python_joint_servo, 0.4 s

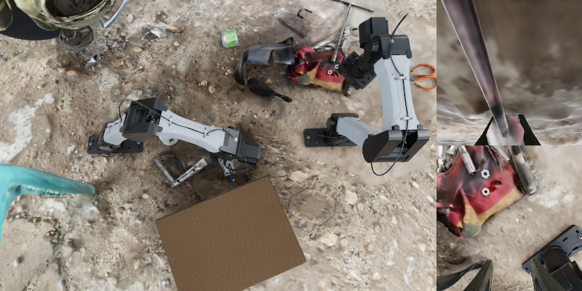R joints -1 55 60 -85 2 47, 149 -408 172, 18 -3 -98, -73 -67 -11, 43. L joints -102 127 97 -68 -16 61, -32 12 23, 29 8 -95, -29 96 -1, 23. Camera -297 23 1026, 26 0 -96, -3 -100 -1
right.servo_j([-0.014, 0.957, 1.043, -1.480, 0.032, 0.817])
right.gripper.move(0.043)
left.servo_j([-1.773, 2.210, 1.693, -1.194, -0.275, 1.057])
left.gripper.move(0.023)

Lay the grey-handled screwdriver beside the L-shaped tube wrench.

right.servo_j([-0.635, 1.226, 1.169, -1.352, -0.045, 0.256])
right.gripper.move(0.044)
left.servo_j([-1.784, 2.214, 1.650, -1.171, -0.257, 1.057])
left.gripper.move(0.000)
